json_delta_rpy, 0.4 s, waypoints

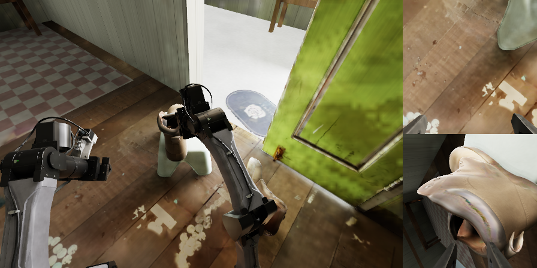R 444 -1 372, 67 35 -66, -62 -22 -75, 34. L 276 274 322, 48 1 -88, 0 -100 -1, 92. Camera -47 -63 859, 67 -1 -75, 0 -100 1

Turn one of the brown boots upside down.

{"right": {"position": {"x": 28.6, "y": 29.3, "z": -2.1}, "rotation": {"roll": 7.0, "pitch": -1.2, "yaw": -6.4}, "grip": 0.36}}
